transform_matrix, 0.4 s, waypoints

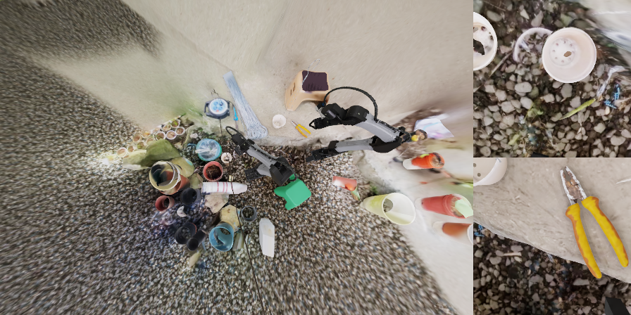R 185 -132 496, 37 11 -92, 5 -99 -10, 59. L 202 354 334, 27 -1 -96, 35 -93 11, 66. Camera -78 473 1327, 22 -6 -97, -28 -96 0
right matrix: 0.927 0.054 0.371 0.185 0.013 -0.993 0.115 -0.132 0.374 -0.102 -0.922 0.496; gripper: 0.059
left matrix: 0.895 0.353 0.272 0.202 0.370 -0.929 -0.015 0.354 0.247 0.114 -0.962 0.334; gripper: 0.066

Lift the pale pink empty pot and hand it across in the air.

right matrix: 0.906 -0.071 0.417 0.155 -0.142 -0.980 0.141 -0.056 0.398 -0.186 -0.898 0.465; gripper: 0.052
left matrix: 0.867 0.426 0.259 0.212 0.457 -0.886 -0.073 0.363 0.198 0.181 -0.963 0.208; gripper: 0.052
